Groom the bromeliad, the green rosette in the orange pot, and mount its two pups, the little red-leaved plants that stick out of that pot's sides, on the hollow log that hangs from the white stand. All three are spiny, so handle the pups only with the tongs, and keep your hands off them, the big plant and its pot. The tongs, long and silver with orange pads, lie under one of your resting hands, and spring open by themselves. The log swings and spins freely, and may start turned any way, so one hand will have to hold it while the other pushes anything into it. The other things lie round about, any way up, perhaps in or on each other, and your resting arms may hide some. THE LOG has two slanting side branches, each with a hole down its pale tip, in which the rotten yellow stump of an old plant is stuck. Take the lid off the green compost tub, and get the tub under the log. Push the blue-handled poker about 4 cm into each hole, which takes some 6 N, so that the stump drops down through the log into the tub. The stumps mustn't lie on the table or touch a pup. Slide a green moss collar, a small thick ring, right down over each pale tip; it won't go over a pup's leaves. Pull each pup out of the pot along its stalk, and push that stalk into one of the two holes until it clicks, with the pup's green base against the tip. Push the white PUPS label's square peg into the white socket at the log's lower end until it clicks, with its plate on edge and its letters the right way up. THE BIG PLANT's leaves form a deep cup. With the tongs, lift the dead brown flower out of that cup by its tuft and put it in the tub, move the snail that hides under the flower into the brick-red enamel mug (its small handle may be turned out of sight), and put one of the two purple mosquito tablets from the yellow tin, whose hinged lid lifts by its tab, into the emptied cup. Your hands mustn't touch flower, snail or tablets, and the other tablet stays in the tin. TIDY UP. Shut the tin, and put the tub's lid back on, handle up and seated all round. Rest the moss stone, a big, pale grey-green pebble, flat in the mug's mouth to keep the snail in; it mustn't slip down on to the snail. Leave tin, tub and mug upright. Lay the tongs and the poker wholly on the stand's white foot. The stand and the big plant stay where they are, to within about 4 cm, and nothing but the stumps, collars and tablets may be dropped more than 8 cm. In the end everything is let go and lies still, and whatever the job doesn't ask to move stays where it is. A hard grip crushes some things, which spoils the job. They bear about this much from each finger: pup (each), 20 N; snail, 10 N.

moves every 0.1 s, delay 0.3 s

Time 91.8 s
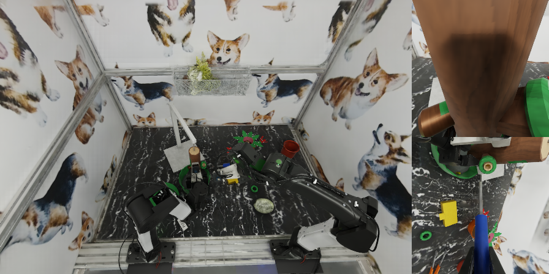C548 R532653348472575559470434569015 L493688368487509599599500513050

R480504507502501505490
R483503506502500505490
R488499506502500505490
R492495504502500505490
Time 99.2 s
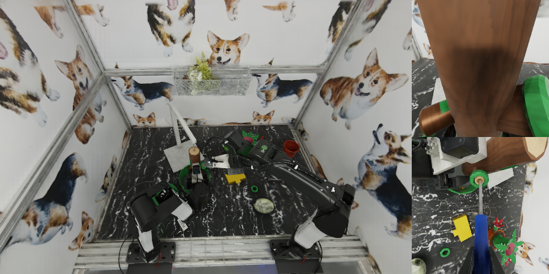C548 R524655353470583546492449586015 L493688367484507598599501516050

hold
hold
hold
R498502502
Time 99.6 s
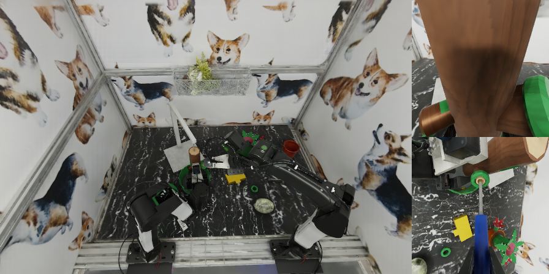C548 R524655352470583546492450586015 L493688367484507598599501516050

R497504503
R495505504501500501490
R493504505
R489507506
R486511507
R485513507
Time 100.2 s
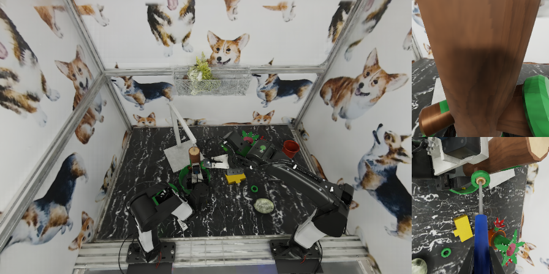C548 R524656353470584546492450586015 L493688367484507598599501516050

R487512507
R486512507
R487512507
R486512507
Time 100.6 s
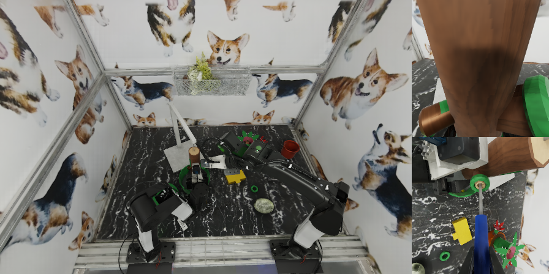C548 R522658354470583546492449586015 L492688367483507598599502517050

R489509505
R490508505
R491508505
R493507504
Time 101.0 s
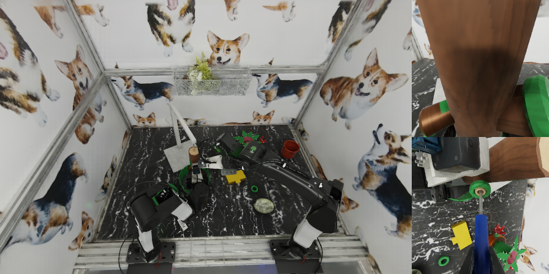C548 R519660355470583546492449586015 L493688367484507598599501516050

R496505503
R497503502
R498503502
R498503502
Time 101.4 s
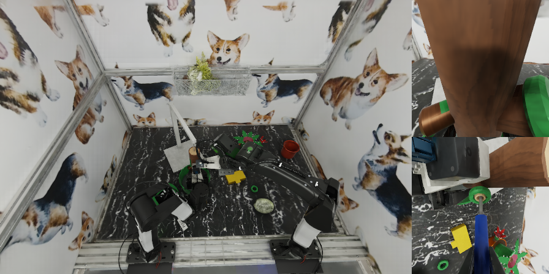C548 R517662356470583546492450586015 L493688367484507598599501516050

R498503501
R499503501
R499503501
R500502500
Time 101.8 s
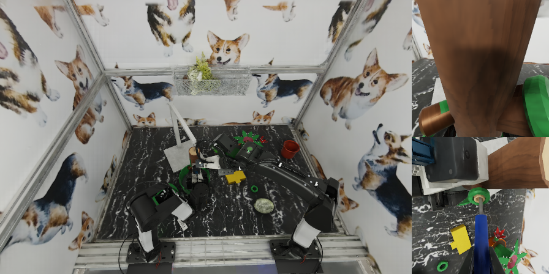C548 R516662356469583547492449586015 L493688367484507598599501516050

hold
hold
hold
hold
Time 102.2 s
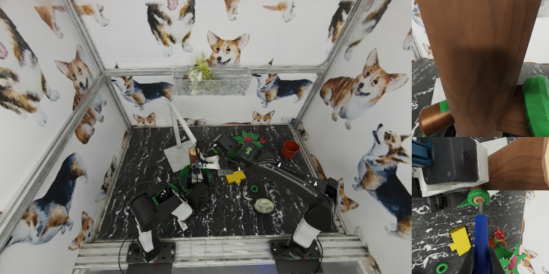C548 R516663356469583547493449586015 L493688367484507598599501516050

R511496494498499499490
R521492489497499497490
R528486486497499497490
R533478484498498498490
R536474483
R535474483
R527475487499497501490
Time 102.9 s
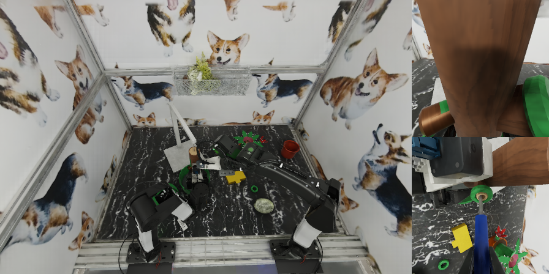C548 R518661355470583546492449586015 L493688367484507599599500516050

R520475490500496504490
R511479500500494509490
R503484506499492512490
R502496519497492515490
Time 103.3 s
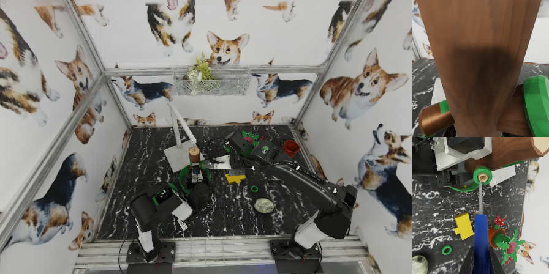C548 R526655352470584546491450586015 L493688367485507599599500515050

R501504529496492517490
R499503525497493515490
R494501527498493516490
R488504530498493516490
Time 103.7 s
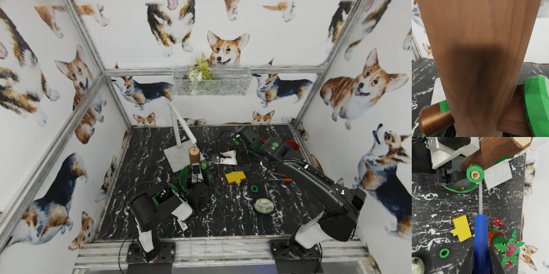C548 R530654356462582543494452588015 L493688367485507599599500515050

R488512534496494516490
R487519537495496515490
R483519535495496515490
R480517533496496516490
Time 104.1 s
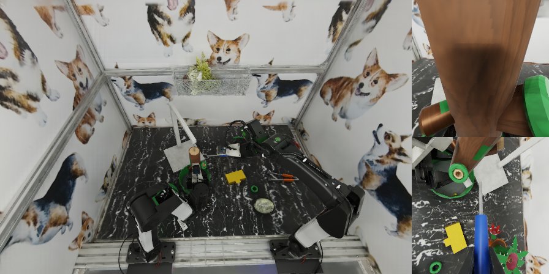C548 R531657366451578539500455589015 L493688367485507599599500515050

R477516532496496516490
R476516533496497516490
R474515531496497516490
R472513531496497516490
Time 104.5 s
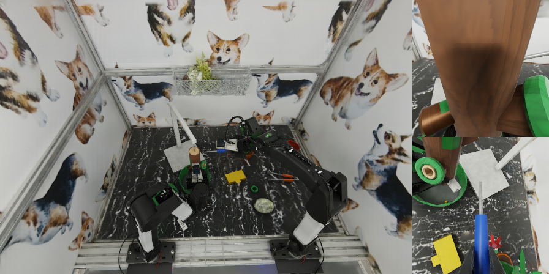C548 R528666377442574534504461592015 L493688367485507599599500515050

R471509532497498516490
R471505532498498516490
R469505531498498515490
R468507529498498514490
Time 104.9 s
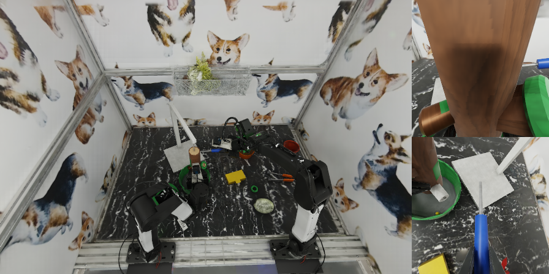C548 R522677386435571528507469595015 L493688367485507599599500515050

R467508528497498514490
R467510525497498513490
R465511523497497513490
R463511520497497512490
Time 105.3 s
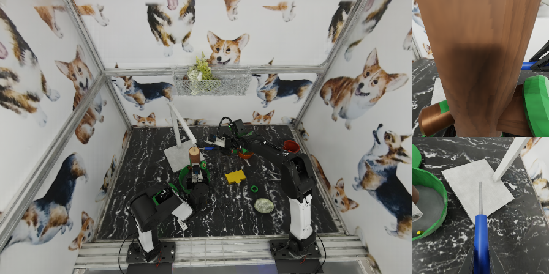C548 R513685395429565525510474596015 L493688367485507599599500515050

R460511518497496511490
R459512517497496511490
R461512516497496510490
R463513515497496510490
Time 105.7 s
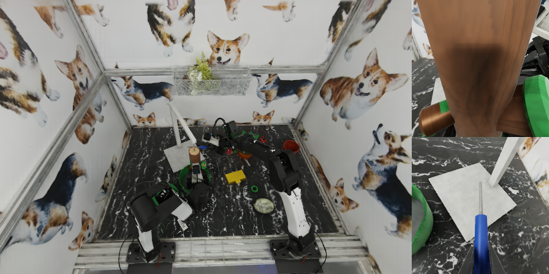C548 R505693402424561523513479597015 L493688367485507599599500516050

R467512513497497509490
R471510511497497508490
R475507508498497507490
R481501505499497506490
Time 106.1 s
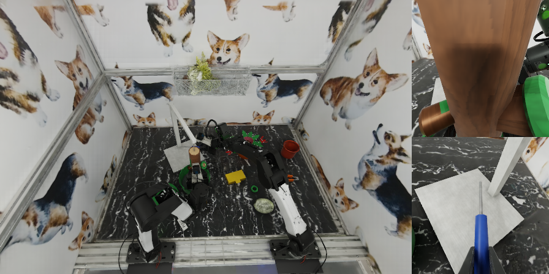C548 R494701408420556520513483598015 L493688367484507598599500516050

R485500503498497506490
R486499503499497505490
R487500503499496505490
R488502501499496504490
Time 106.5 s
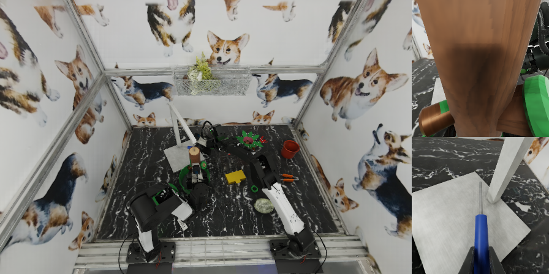C548 R487705411418553519514485598015 L493688367484507598599500516050

R489504499498496504490
R489505498497497503490
R489505498497497503490
R491504498497497503490
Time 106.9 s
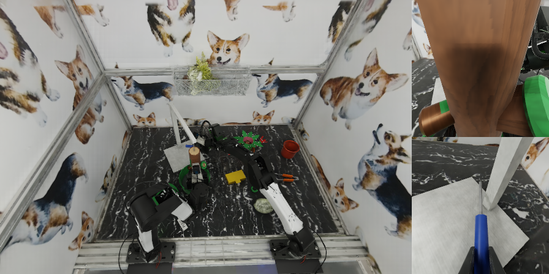C548 R484705414416550520514485598015 L493688367484507598599500516050

R494503496497497502490
R497501496497497502490
R497500495498497501490
R497499496498497502490
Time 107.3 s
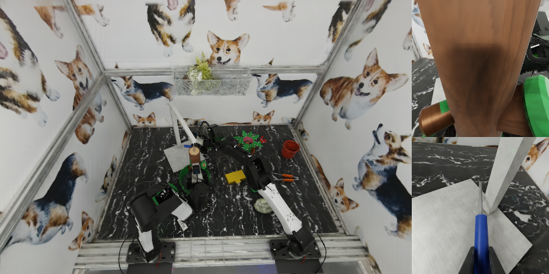C548 R482707415415549519514485598015 L493688367484507598599500516050

R497500496499497502490
R498500496499497501490
R498501497
R499501498
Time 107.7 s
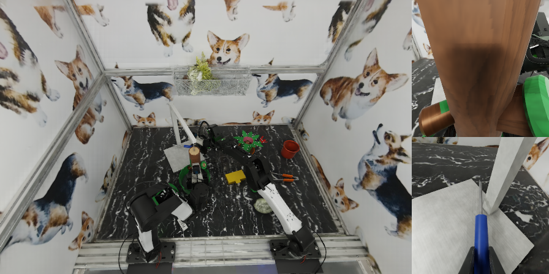C548 R482707414415549518513486598015 L493688367484507598599500516050

hold
hold
hold
hold
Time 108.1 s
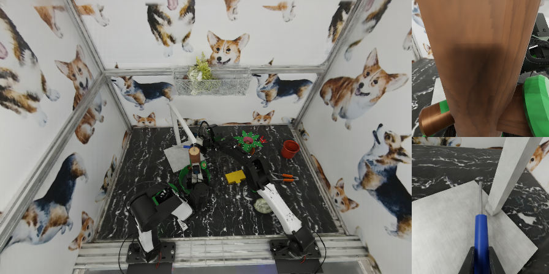C548 R481707414414548516512488599015 L493688367484507598599500516050

R500505501
R500511503502500501490
R500515503
R500518503
R501518502500500500490
R501514502
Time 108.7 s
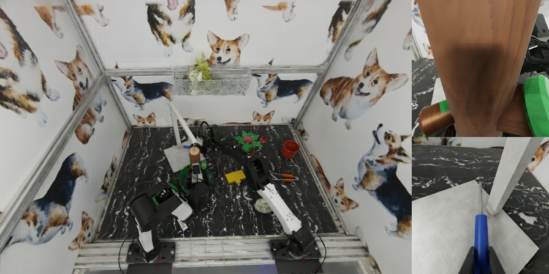C548 R481708414414548516511488599015 L493688367484507598599500516050

R501511503
R501508503
R501508504
R501507504
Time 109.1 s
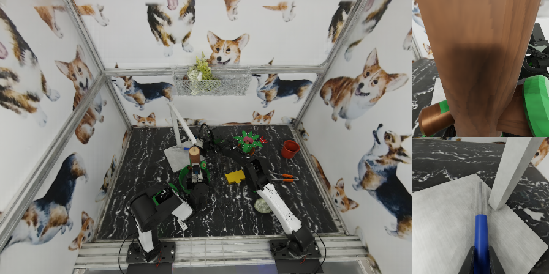C548 R481712413414549515511489599015 L493688367484507598599500516050

R501506504
R501506503
R502506503
R502506503
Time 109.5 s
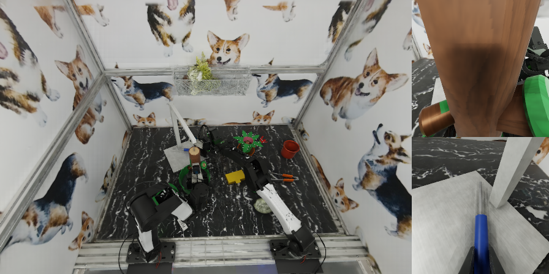C548 R481714413414548515511488599015 L493688367484507598599500516050

R502506502
R502506502
R502506502
R502504502
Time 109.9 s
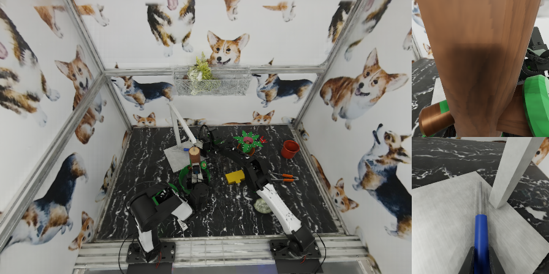C548 R481714414414548515511488599015 L493688367484507598599500516050

R502504502
R502504501
R502504501
R502504500
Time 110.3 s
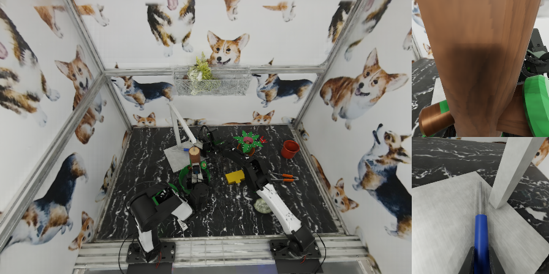C548 R481714414413547516511487599015 L493688367484507598599500516050

R501504500
R501504499
R501503499
R501503500
R501503500
R501503499
R501503499
R501503499
R501503499499501499517 L500500500500501500531
R501503500499501499517 L500500500500500500531
R501503500499501499514 L499506500498500502520
R502504499 L496523498493500507500
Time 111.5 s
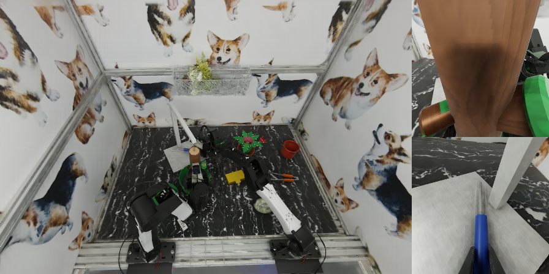C548 R481714414413547516511486599016 L493687367484507599599499516055

R502504499 L494538497488500513500
R502504499 L494539497488500514500
R502504499 L495537498488500513500
R502504499 L497530498490500511500
